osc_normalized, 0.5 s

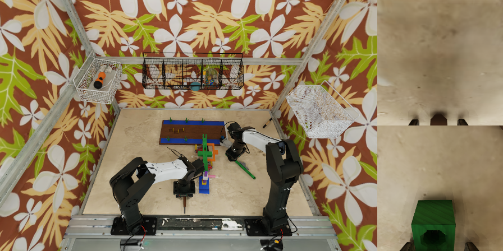R 349 -202 13, 1 0 -100, 65 -76 0, 42. L 125 78 14, -26 -1 -97, 5 -100 0, 34. Camera -109 64 874, 63 0 -78, 0 -100 1

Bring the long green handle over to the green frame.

[-0.001, 0.002, 0.000, 0.003, 0.002, -0.001, 1.00, -0.008, -0.001, 0.000, 0.006, 0.006, -0.009, 1.00]
